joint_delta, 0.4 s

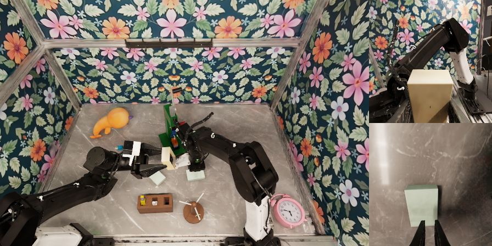R joints 35 111 79 -55 0 -64, 302 -98 60, 5 3 -100, 99 15 5, 11. L joints -33 75 32 64 58 -10, 198 9 320, -3 -98 18, -99 0 -13, 46. Camera -125 -60 885, 64 0 -77, -1 -100 -1

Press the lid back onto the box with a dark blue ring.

R504508497481505490499 L500500500500500500497
